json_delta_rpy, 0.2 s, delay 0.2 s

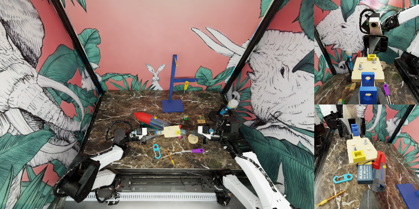R 198 -125 267, 26 93 -25, 94 -18 30, 0. L 195 50 265, 5 -98 17, -95 -10 -28, 20. Camera -106 52 886, 62 0 -78, 0 -100 0

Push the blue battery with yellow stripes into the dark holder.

{"right": {"position": {"x": 0.3, "y": 0.0, "z": -0.1}, "rotation": {"roll": -0.1, "pitch": 0.1, "yaw": 0.0}, "grip": 0.43}, "left": {"grip": 0.00}}
